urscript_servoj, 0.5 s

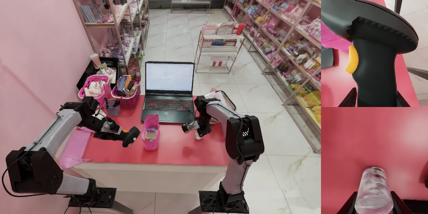R joints 12 110 80 -63 0 -91, 336 -239 54, -3 -1 -100, 98 21 -4, 45. L joints 0 83 69 -74 36 107, 250 212 167, 4 -58 -82, -95 24 -21, 51. Camera -96 -34 804, 64 3 -77, 3 -100 -2
servoj([0.2103, 1.9132, 1.4018, -1.0935, 0.0084, -1.5815]) # right
rq_move(134) # right
servoj([0.0056, 1.4469, 1.2082, -1.2851, 0.6205, 1.8666]) # left
rq_move(118) # left

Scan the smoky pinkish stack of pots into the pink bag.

servoj([0.3298, 1.8353, 1.8077, -1.4848, -0.0507, -1.3093]) # right
rq_move(148) # right
rq_move(131) # left
